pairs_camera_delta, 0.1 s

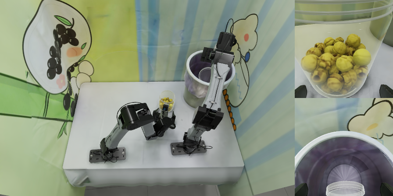R 347 -213 954, 22 -23 95, 95 25 -16, 91. L 117 85 1181, 28 -60 75, 96 23 -18, 92. Camera 1052, 0 -56 -83

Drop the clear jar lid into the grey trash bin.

R: grip=+1 | L: position x=-12 y=+14 z=-28 rotation rx=+0.2 ry=-0.7 rz=-0.8
